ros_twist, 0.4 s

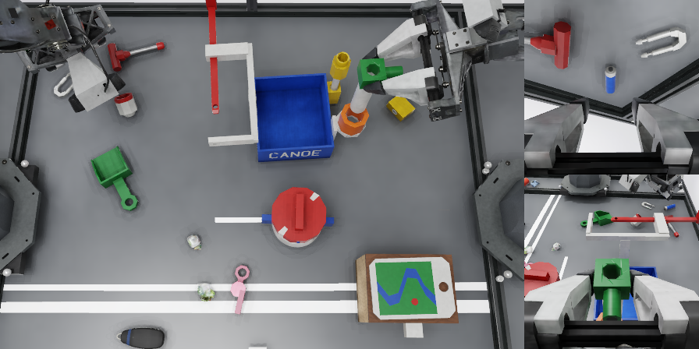R 156 -156 240, -6 93 -37, 100 7 1, 32. L 306 328 71, 42 24 -88, -52 86 -1, 42. Camera -158 -16 821, 29 1 -96, 0 -100 -1

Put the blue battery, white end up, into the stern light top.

right_twist: {linear: {x: -0.001, y: 0.000, z: -0.002}, angular: {x: 0.00, y: 0.00, z: 0.00}}
right_gripper: {position: 0.000}
left_twist: {linear: {x: 0.004, y: 0.000, z: -0.008}, angular: {x: -0.01, y: 0.00, z: 0.00}}
left_gripper: {position: 0.042}
